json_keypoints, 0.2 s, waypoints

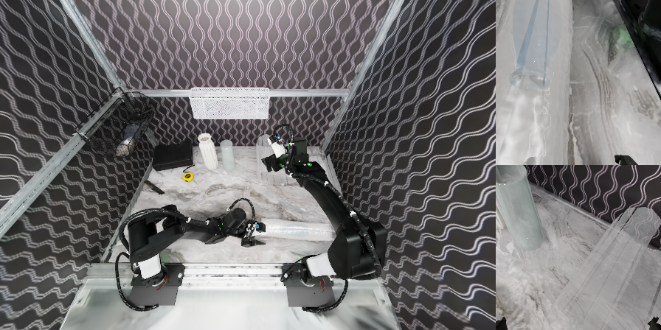R 437 -170 254, 74 40 -54, 53 -85 10, 91. L 140 -126 39, -9 -86 -49, -100 9 2, 55. Camera -55 -60 800, 63 0 -78, 0 -100 0
{"right": {"points": [348.0, -218.6, 318.7, 408.1, -123.7, 249.2, 466.2, -217.1, 259.7]}, "left": {"points": [150.8, -22.5, 98.9, 103.0, -122.9, 40.3, 177.5, -129.6, 38.7]}}

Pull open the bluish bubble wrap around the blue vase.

{"right": {"points": [305.8, -272.9, 302.6, 330.9, -186.7, 206.9, 403.0, -264.1, 214.9]}, "left": {"points": [154.7, -34.1, 98.5, 130.8, -137.8, 40.5, 165.3, -139.7, 40.0]}}
